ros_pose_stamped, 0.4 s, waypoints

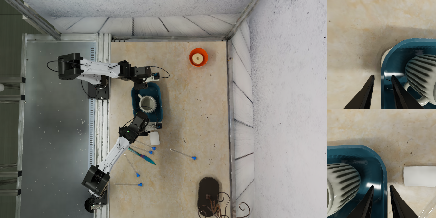R 281 62 51, 39 18 -90, 10 -98 -15, 36. L 263 292 53, 35 -14 -93, 11 -98 19, 35. Camera 365 68 1311, 0 6 -100, 100 0 0
right_pose: {position: {x: 0.2806, y: 0.0621, z: 0.0511}, orientation: {x: -0.975, y: -0.034, z: -0.203, w: 0.085}}
right_gripper: {position: 0.0360}
left_pose: {position: {x: 0.2634, y: 0.2924, z: 0.0535}, orientation: {x: 0.979, y: 0.070, z: 0.175, w: 0.083}}
left_gripper: {position: 0.0348}

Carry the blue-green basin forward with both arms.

right_pose: {position: {x: 0.2864, y: 0.0606, z: 0.0509}, orientation: {x: -0.974, y: -0.032, z: -0.206, w: 0.087}}
right_gripper: {position: 0.0361}
left_pose: {position: {x: 0.2630, y: 0.2925, z: 0.0497}, orientation: {x: 0.980, y: 0.072, z: 0.169, w: 0.074}}
left_gripper: {position: 0.0359}
